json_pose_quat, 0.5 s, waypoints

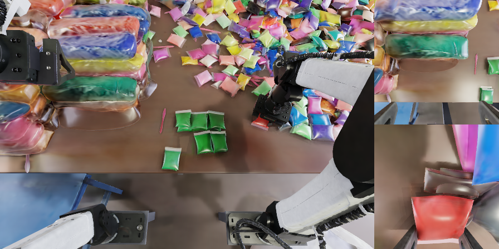R 322 -259 15, -2 1 -100, -43 -90 0, 47. L 273 264 309, 47 2 -88, 0 -100 -2, 94. Camera 53 -1 552, 43 0 -90, 0 -100 0
{"right": {"position": [0.322, -0.259, 0.015], "rotation": [0.001, -0.975, 0.221, 0.009], "gripper": 0.047}, "left": {"position": [0.273, 0.264, 0.309], "rotation": [0.010, -0.970, 0.001, -0.244], "gripper": 0.094}}

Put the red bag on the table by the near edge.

{"right": {"position": [0.288, -0.239, 0.057], "rotation": [-0.001, -0.983, 0.182, 0.018], "gripper": 0.034}}
